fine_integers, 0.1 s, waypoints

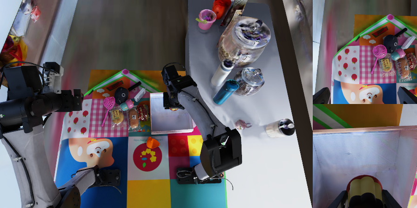R 312 -123 106, 9 -3 -100, -1 -100 3, 47. L 276 266 310, 50 -2 -87, -1 -100 2, 92. Camera 43 -26 889, 33 -2 -94, -2 -100 1
31220,-12334,10592,31069,-71,1425,4733,27601,26588,30975,30195,-51,8001,9200

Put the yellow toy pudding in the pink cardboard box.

30573,-13360,11390,31226,14,2525,332,27599,26585,30978,30194,-54,8002,9200
